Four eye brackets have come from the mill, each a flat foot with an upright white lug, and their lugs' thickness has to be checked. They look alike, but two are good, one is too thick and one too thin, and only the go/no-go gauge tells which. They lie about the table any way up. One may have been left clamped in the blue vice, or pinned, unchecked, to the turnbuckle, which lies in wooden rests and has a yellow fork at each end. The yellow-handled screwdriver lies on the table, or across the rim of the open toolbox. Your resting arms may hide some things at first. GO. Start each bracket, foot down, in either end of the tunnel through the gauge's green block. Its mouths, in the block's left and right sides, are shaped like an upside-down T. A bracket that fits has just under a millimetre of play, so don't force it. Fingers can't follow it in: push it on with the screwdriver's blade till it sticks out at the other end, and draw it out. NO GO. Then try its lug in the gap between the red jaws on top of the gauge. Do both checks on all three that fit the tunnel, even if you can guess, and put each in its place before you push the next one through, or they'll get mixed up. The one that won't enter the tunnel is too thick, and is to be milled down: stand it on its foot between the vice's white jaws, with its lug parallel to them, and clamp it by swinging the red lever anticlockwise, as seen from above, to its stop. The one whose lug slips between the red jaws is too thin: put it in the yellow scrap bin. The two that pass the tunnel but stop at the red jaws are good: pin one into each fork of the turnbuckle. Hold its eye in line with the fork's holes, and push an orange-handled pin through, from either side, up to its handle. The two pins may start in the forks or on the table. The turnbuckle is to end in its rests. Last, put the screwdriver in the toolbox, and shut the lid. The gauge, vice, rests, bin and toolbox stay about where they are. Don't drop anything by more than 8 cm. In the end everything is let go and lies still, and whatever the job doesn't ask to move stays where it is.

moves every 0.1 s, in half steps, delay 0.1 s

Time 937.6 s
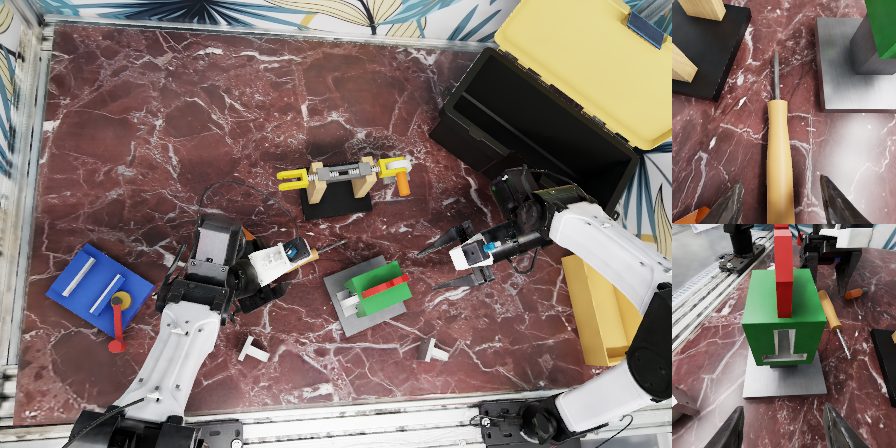C574 R571693279417545467463500593055 L512709281561574527542499409055

L515530521502496504500
L513530519500496506500
L505518518502494506500
L501510516504496504500
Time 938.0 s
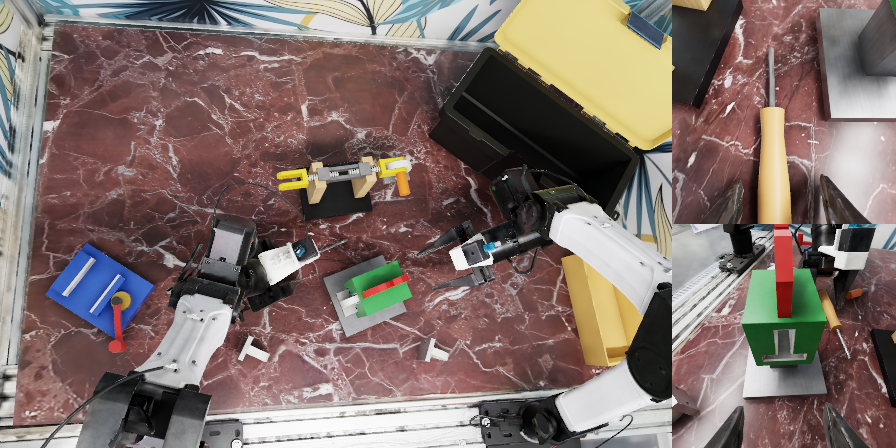C574 R571693279417545467463500593055 L516714282561575526542498409055

L495504516504496504500
L495504514504496504500
L494506510502496506500
L494506510502496506500
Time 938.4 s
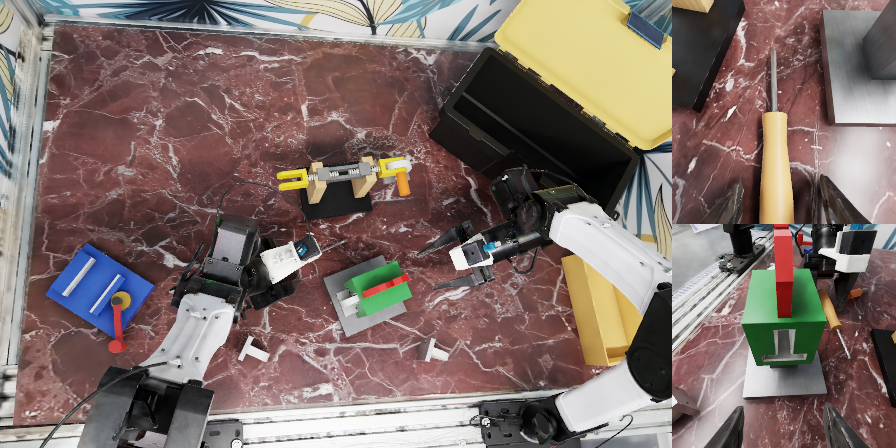C574 R571693279417545467463500593055 L516714283561574527542499409055

L496506508
L498502506
L498502504
hold
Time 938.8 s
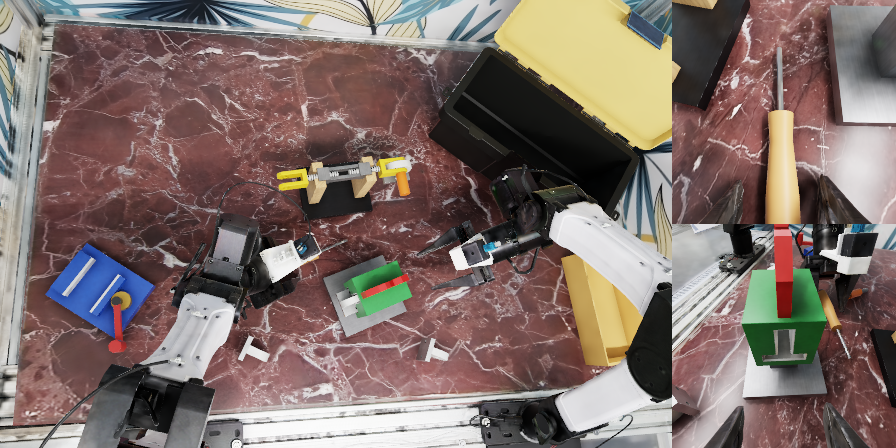C574 R571693279417545467463500593055 L516715284560575529543500410055

hold
hold
hold
hold
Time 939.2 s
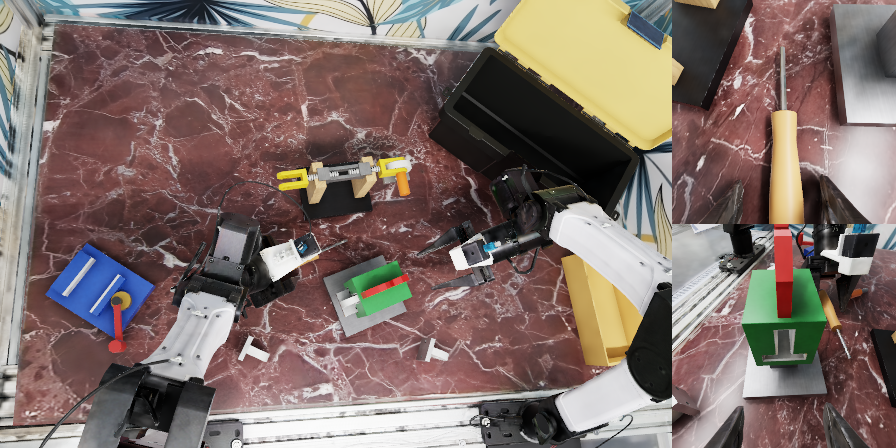C574 R571693279417545467463500593055 L516715284559575529544501410055

hold
L500500498498500500460
L500500498498500500460
L500500496498500500464
L500502496498502498480
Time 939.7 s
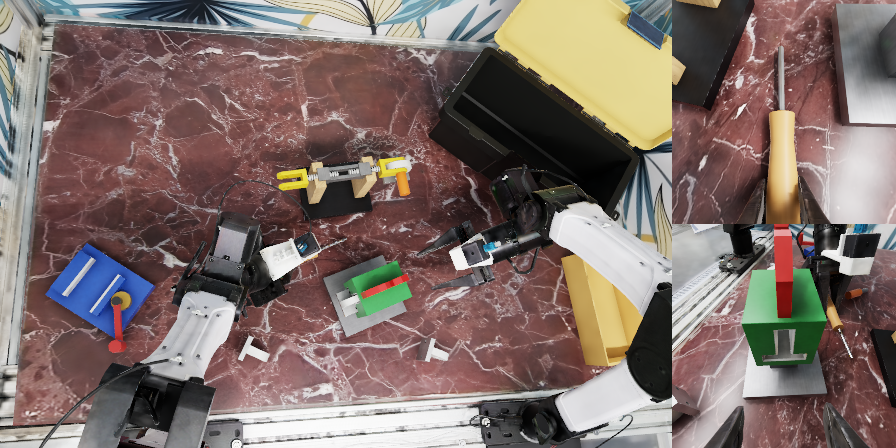C574 R571693279417545467463500593055 L515715284558576529544501410021

L500502496498502498480
L500502496498502498480
L500502496
L500502496
L502502494
L502502494
